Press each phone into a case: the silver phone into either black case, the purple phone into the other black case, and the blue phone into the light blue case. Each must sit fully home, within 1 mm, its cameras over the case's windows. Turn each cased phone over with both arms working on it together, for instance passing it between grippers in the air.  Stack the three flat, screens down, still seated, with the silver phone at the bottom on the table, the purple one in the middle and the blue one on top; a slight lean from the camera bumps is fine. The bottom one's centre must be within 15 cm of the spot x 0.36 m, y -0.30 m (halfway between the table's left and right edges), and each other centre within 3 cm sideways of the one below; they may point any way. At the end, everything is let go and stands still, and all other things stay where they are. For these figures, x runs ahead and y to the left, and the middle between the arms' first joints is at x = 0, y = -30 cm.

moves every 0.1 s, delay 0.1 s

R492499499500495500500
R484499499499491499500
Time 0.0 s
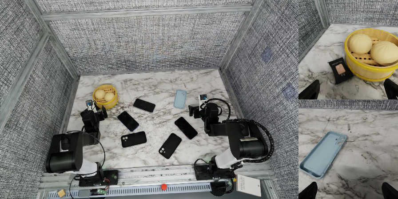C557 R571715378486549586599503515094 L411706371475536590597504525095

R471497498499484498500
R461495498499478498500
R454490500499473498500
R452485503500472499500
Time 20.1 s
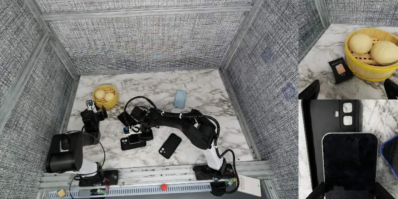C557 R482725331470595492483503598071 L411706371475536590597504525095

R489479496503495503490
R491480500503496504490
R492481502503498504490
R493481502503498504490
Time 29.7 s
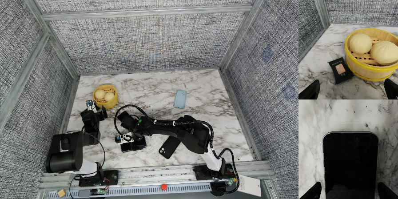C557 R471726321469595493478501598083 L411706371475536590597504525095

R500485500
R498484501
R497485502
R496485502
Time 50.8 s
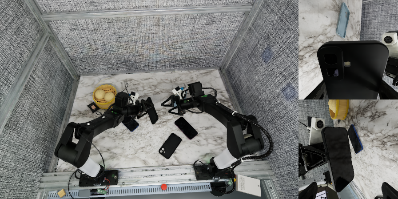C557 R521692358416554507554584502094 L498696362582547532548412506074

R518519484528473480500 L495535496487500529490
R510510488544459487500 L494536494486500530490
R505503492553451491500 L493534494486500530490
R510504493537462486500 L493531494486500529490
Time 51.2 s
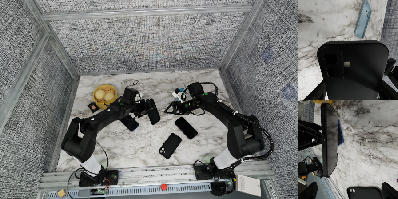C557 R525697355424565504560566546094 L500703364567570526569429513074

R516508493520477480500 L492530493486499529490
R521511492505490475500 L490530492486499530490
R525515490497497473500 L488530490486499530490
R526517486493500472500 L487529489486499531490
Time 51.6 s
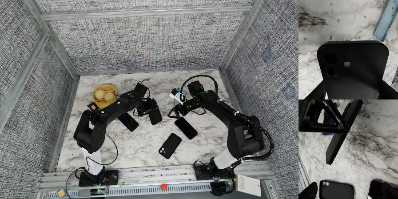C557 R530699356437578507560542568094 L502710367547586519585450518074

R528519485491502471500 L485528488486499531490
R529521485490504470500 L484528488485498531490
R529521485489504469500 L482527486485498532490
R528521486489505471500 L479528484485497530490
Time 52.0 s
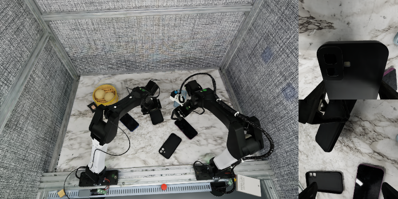C557 R537702354460591508570524567094 L504717370524596512594474520074

R526521487488506474500 L477526481486497526490
R523519487489506478500 L475523479487496522490
R519515488490505483500 L475517480488496519490
R516512488490504485500 L478510482490496514490
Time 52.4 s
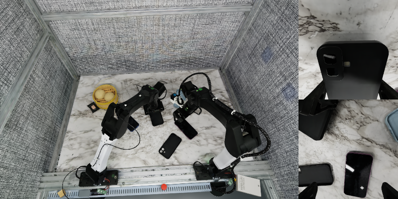C557 R542706354480598507576511565094 L503724369508600506597491521074

R514511489490504486500 L481504483492497511490
R513512489490504486500 L482502482492497509490
R513512488490504486500 L483502483493497508490
R514512487491504486500 L484502484493497507490
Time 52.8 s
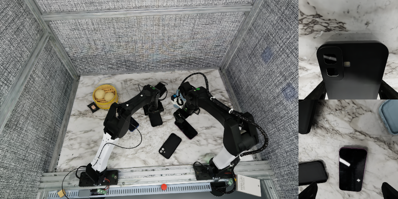C557 R545707353491599506578504563094 L502724369505600505597494522074

R512510488491504488500 L485502484493497507490
R509508488491504491500 L486502485493498507490
R507507489491503493500 L488502487494499506490
R505507489492502495500 L491501490496499504490
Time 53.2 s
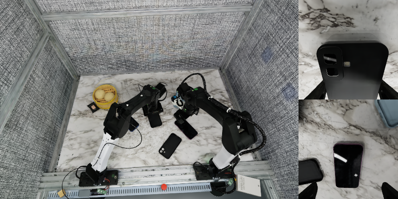C557 R547708353497600506579498561094 L500724366501600501597499524074

R504506489492502496500 L495501494497500502490
R503506489492502496500 L497501497
R503505490493502497500 L498501498
R502503492495501498500
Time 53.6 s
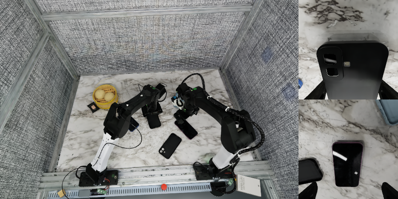C557 R548710352500600502580499561094 L499724365499600499597501524074

R502501494497501499500
R501500497
hold
hold
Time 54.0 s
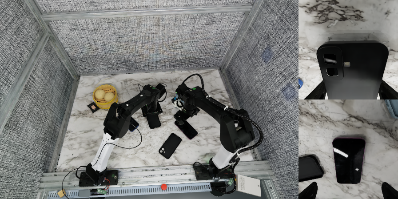C557 R548710351501600500580499560094 L499724365499600499597501524074

hold
hold
R504512493 L500505499500500501490
R509523486 L500509500
R509522486 L499509500
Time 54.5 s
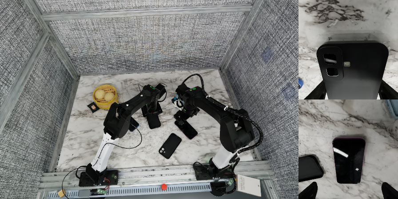C557 R549713349502600498580500560094 L499725365499600498597501524074

R508522490 L500509502
R503517499505500502500 L500508502
R503520499505500502500 L501508503
R504518498504500502500 L501507503
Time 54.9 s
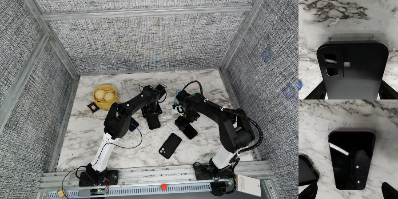C557 R551721345503600496580500560094 L498726364498600498597502524074

R503515500504499502500 L501507503
R502512501504499502500 L501506502
R503511500503500502500 L500506502
R503511499 L500506502
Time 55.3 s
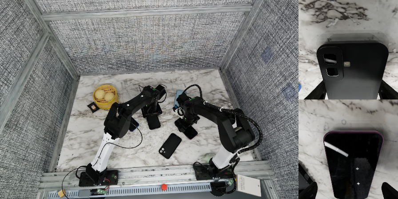C557 R551724345502600498580499560094 L498727364499600498597502524074

R503509498 L500505502
R504509498 L500505502
R504511498 L500505502
R504512497 L500504501
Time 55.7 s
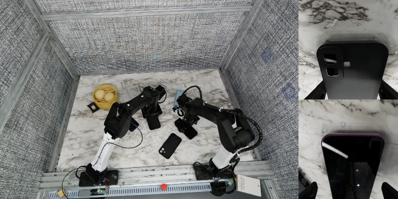C557 R551726346501600500580499560094 L499728365499600498597502524074

R504510496 L500503501
R504508496
R504507496
R504507496
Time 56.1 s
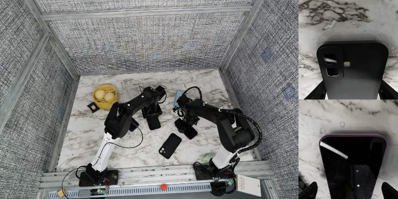C557 R551727346501600500580499560094 L499729365499600498597502524074

R504507495
R503505496
R501503498
hold
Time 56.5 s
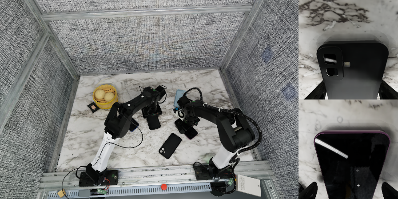C557 R552728345501600500580499560094 L499729365498600499597502524074

hold
hold
hold
R500500499499500500466 L500497500500500500521
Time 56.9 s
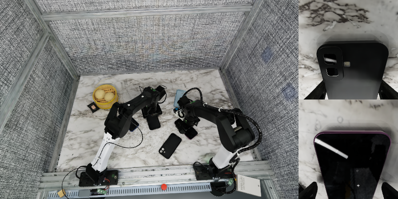C557 R552729345501600500580499560094 L499729365498600499597502524074

R500500499500500500466 L500495500500500500521
R500500500500500500482 L500485500500500500516
R500499500500500500490 L500475500
R499486499500499500490 L501453501
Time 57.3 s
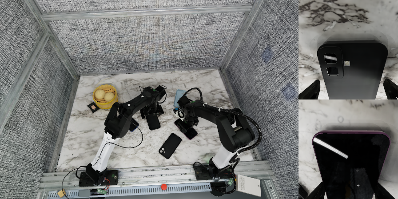C557 R552729345501600499580500560071 L499728365498600499597502524093

R498472498500499500490 L500436500
R488467490500497500490 L499447499
R476463484502494501490 L495468494
R468463478504493502490 L491490490497500503500
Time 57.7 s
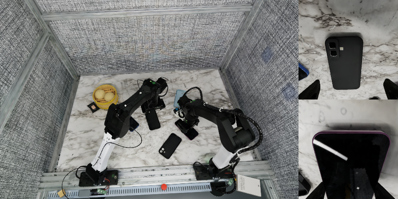C557 R551725342502600497578500562071 L501713368501600502597499524093

R475471484504472502490 L493495492497500503500
R487479494503453502490 L496495496
R495485501502436502490 L497494497
R498486504503425502490 L499494499
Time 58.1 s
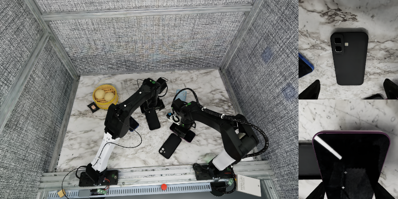C557 R545721336502600497551502586071 L499713365498600498597502524093

R497486505503420502490 L501494501
R497486506503417502490 L502495502
R497486506503415502490 L502496502
R497486506503414503490 L501498501
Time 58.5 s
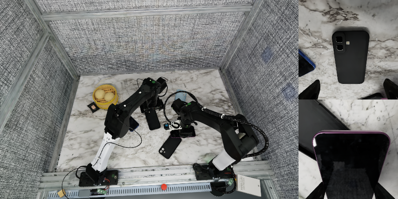C557 R545721336502600497477503597071 L499712365498600499597502524093

R486486496504435502490
R475486486504456502490
R468486479504474502490
R473487481504485502490
